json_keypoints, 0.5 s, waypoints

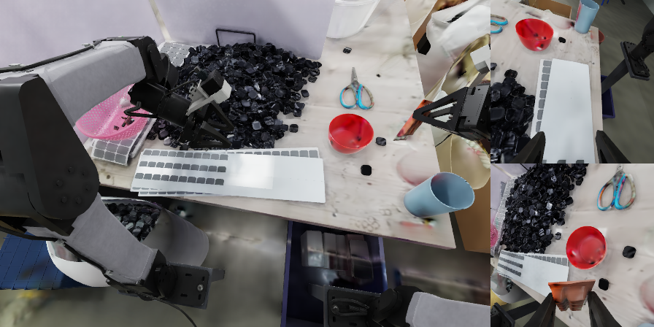R 348 -268 207, 49 55 -68, 17 -82 -54, 34. L 309 112 161, -10 -84 -53, -97 -4 24, 52. Camera 56 5 553, 43 13 -90, 13 -99 -8
{"right": {"points": [289.8, -333.9, 289.0, 343.8, -246.1, 221.8, 352.9, -290.4, 192.7]}, "left": {"points": [320.1, 212.9, 225.0, 273.9, 110.5, 169.8, 343.5, 113.5, 152.4]}}

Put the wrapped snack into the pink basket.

{"right": {"points": [293.3, -238.3, 262.3, 312.8, -122.6, 227.0, 354.7, -144.7, 212.4]}, "left": {"points": [302.9, 144.8, 212.6, 258.2, 33.7, 176.0, 329.9, 28.2, 175.4]}}
